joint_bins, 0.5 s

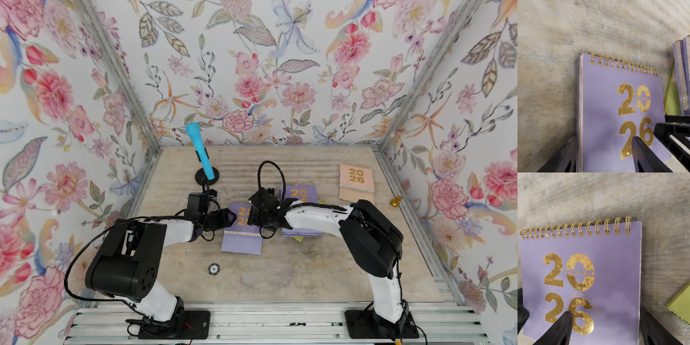R joints 49 120 79 -20 4 58, 332 61 26, 36 32 -88, -10 -92 -38, 61. L joints -8 96 35 9 28 -23, 340 172 29, 48 -54 -69, -9 -81 57, 50. Camera -61 60 798, 64 0 -77, 0 -100 0

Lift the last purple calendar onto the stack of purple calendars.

135 105 121 121 128 135 167 120 95 123 103 128 122 135
